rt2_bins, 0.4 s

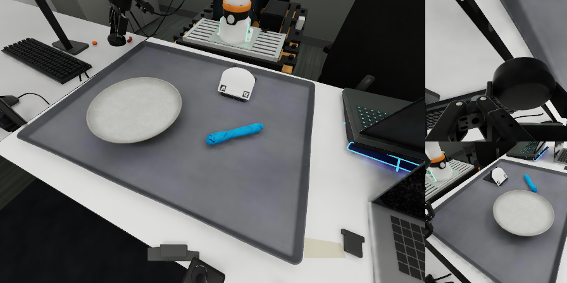R 411 -357 76, 47 -24 -85, 51 86 4, 67. Camera 900 302 416, -51 -23 -83, -43 90 2

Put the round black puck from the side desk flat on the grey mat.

0 137 164 126 129 131 133 125
